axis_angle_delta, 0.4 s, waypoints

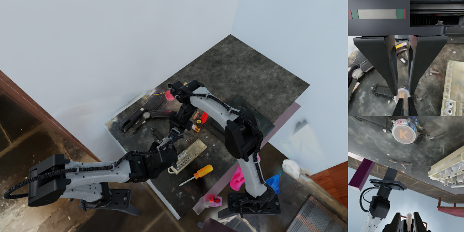R 245 32 134, -48 44 -76, -41 -88 -25, 15. L 216 41 140, 82 -28 -50, -44 -87 -23, 5. Camera -107 -3 936, 49 3 -87, 3 -100 -2

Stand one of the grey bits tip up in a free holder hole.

right position: 4.6 -2.6 0.8; rotation: 0.21 -0.89 0.40 17.6
left position: -0.3 -6.0 1.3; rotation: -0.05 0.99 -0.16 9.2; gripper: 0.0
